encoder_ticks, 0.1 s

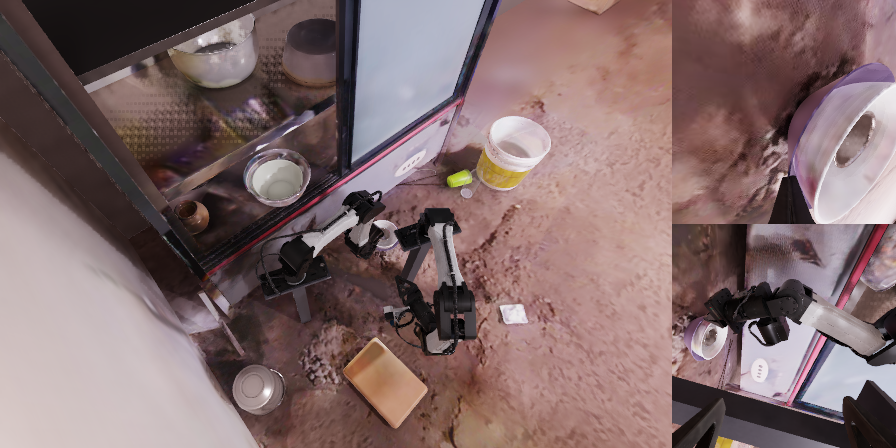R joints 160 178 88 -82 29 72, -90 -111 293, 98 17 -12, 7 27 96, 90. L joints -65 188 85 44 -3 -95, 179 -138 62, 26 -44 -86, 44 -74 51, 1. Camera -445 258 1488, 48 -18 -86, -35 -94 0
3874,4070,3046,1116,2382,2863,90,1304,4185,3015,2545,2011,963,1

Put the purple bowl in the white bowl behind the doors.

3874,4070,3046,1116,2382,2863,90,1300,4144,3009,2530,2011,971,0
